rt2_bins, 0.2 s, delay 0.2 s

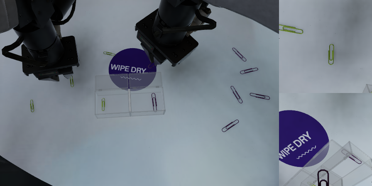R 303 -32 112, -1 14 -99, -76 -65 -8, 9. L 297 179 70, -3 3 -100, 18 -98 -3, 21. Camera 55 18 567, 36 -2 -93, -4 -100 0

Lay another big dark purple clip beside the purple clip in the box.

0 114 134 121 128 127 136 245 128 128 128 128 128 128 195
